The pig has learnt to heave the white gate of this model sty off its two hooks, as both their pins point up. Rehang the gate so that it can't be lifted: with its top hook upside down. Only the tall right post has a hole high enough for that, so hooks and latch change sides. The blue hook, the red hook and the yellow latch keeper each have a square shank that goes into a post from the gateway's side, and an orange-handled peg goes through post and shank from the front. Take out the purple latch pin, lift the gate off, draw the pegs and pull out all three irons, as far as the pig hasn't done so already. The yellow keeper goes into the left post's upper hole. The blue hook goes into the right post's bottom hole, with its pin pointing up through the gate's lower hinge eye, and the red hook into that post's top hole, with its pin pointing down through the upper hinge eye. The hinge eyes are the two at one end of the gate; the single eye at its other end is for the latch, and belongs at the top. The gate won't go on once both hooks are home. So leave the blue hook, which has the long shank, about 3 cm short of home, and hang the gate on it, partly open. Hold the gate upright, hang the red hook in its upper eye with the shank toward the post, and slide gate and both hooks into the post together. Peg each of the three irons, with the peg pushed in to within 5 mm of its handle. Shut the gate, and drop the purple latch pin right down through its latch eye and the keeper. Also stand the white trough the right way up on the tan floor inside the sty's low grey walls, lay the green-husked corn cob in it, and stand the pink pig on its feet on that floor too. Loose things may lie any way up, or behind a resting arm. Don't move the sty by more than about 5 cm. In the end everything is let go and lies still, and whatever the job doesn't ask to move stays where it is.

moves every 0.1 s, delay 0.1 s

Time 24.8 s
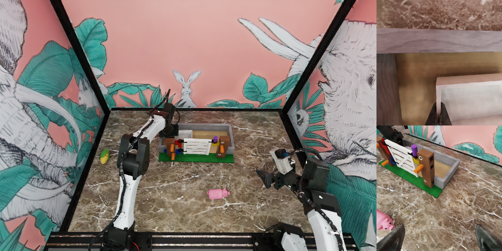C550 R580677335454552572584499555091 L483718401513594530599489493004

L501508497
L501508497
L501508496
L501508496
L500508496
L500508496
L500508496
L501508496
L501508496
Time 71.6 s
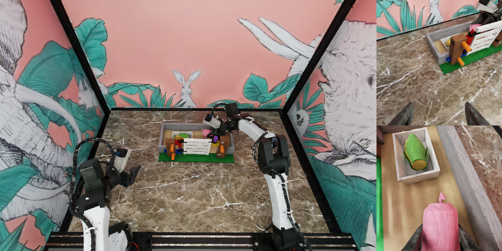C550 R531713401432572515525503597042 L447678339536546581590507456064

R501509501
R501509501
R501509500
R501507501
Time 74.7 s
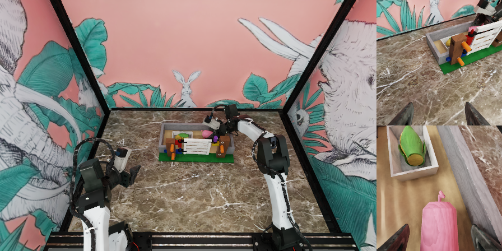C550 R531716402433573516524501597080 L447678339536546581590507456064

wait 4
R501496498
R504493498
R510484496
R515476494
R520466494
R523454495
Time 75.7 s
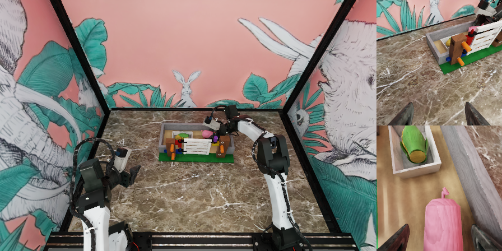C550 R533717400434574513524504597080 L447678339536546581590507456064

R520440500503500503500
R514430504504499503500
R510422503505499503500
R510421497504499502500
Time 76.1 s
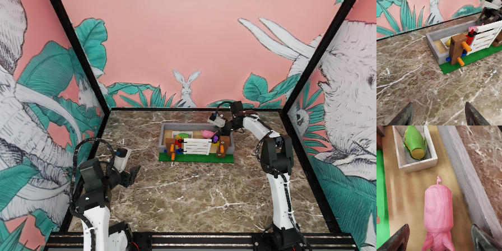C550 R538705402435574515525503597080 L447678339536546581590507456064

R518426481500499501500
R526424471499499500500
R524437475
R525431471501501501500
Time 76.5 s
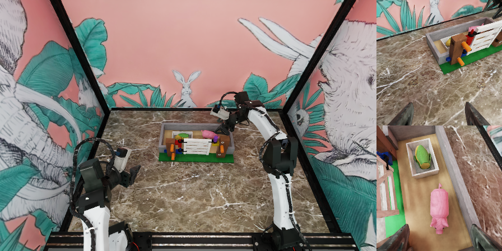C550 R543691398436576513525505597080 L447678339536546581590507456064

R526428466
R525428459502501502500
R519439468503501502500
R516443467504502502500
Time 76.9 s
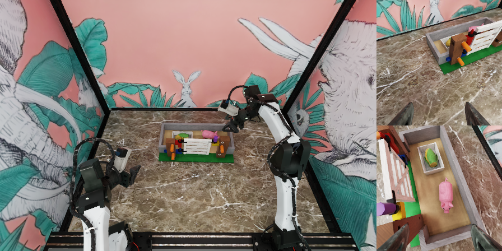C550 R549676390437576515527504596080 L447678339536546581590507456064

R505464466
R499478462
R489491464501502502500
R480497469504502502500
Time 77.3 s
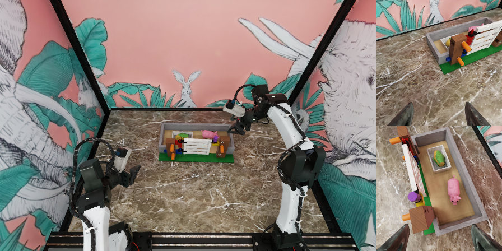C550 R550673379437576513528507596080 L447678339536546581590507456064

R481495480505502501500
R480498491507502501500
R483500498508504501500
R488500498507504501500
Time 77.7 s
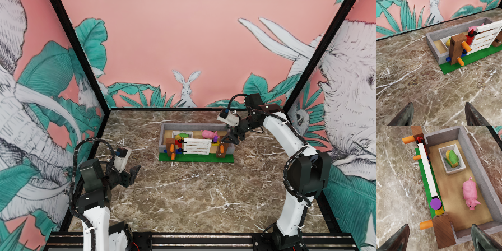C550 R542679372436576511527509596080 L447678339536546581590507456064

R487497502507503501500
R489492508508503501500
R490492508507503501500
R492494506506503501500
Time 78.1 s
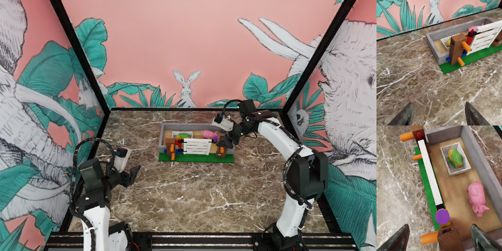C550 R538683372436576513527507596080 L447678339536546581590507456064

R494495506505503501500
R495496506504502500500
R496495506504502500500
R496495506504502500500
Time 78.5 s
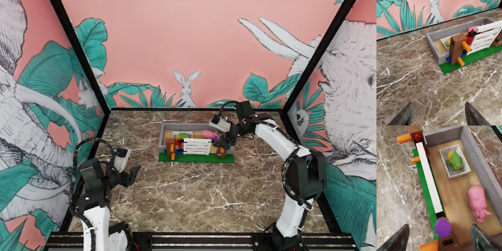C550 R535684372436575514528505596080 L447678339536546581590507456064

R496498505503502500500
R496501505
R498501504
R499500504
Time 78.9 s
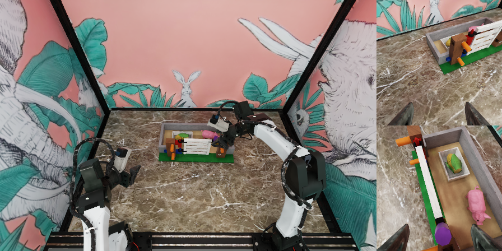C550 R534685373436575516528504596080 L447678339536546581590507456064

R501499504
R501498503
R501498503
R501498503
R501498503
R501498503
R501498503
R501498502
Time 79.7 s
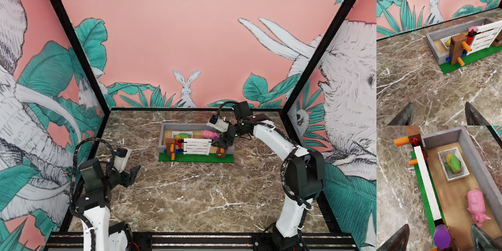C550 R534685374436575516529504596080 L447678339536546581590507456064

R501498502
R500498501
R500498500
R500497501
R500498500
R500498500
R500498500
R500498500
R500497500
R500498500
R500498500
R500498500
R500498500
R500498500
R500498500
R500498500
R500498500
R500497500
R500497500
R500497500
R500497500
R500497500
R500497500
R500498500
R500498500
R500498500
R500498500
R500498500
R500498500
R500498500
R500498500
R500498500
R500498500
R500498500
R500498500
R500498500
R500498500
R500498500
R500498500
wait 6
R500498500501500500460
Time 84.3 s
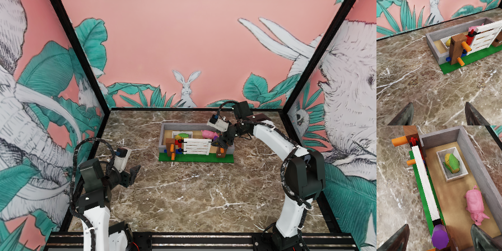C550 R534685374436575517530503595080 L447678339536546581590507456064

R500498500501500500460
R500498500501500500460
R500498500501500500460
R500499497499499501468
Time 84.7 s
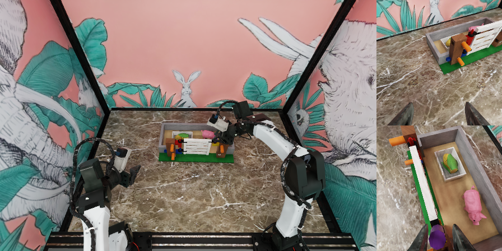C550 R534685375437575519530501595019 L447678339536546581590507456064

R500500496498499501482
R500499498499499501482
R500499498499499501482
R499500498
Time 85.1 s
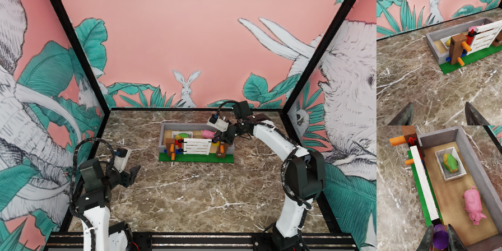C550 R534685374437576518530502595019 L447678339536546581590507456064

hold
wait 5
R500497499
R500494499
R500492500
